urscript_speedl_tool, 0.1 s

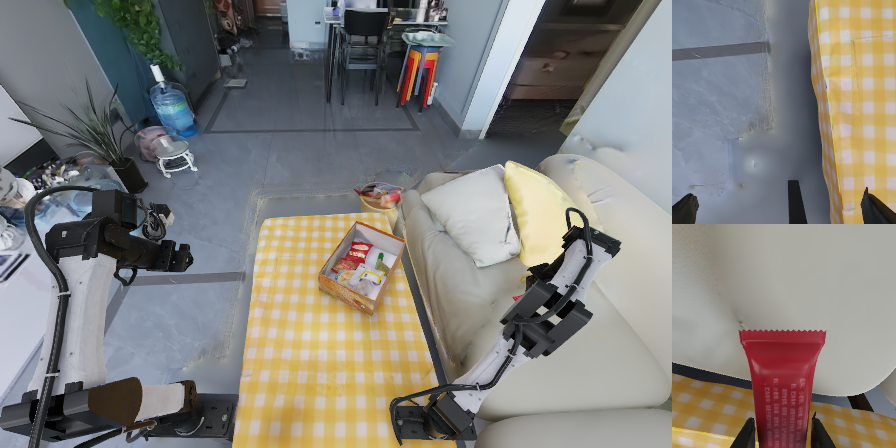R 587 701 395, 2 100 2, 29 1 -96, 30. L -390 549 395, 0 88 48, 100 1 -2, 92. Camera 1275, 2 72 69, 100 -2 0

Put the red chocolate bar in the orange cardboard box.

speedl(in_tool([0.000, 0.000, 0.000, 0.00, 0.00, 0.00]), a=5) # right
rq_move(184) # right
speedl(in_tool([0.000, 0.000, 0.000, 0.00, 0.00, 0.00]), a=5) # left
rq_move(0) # left
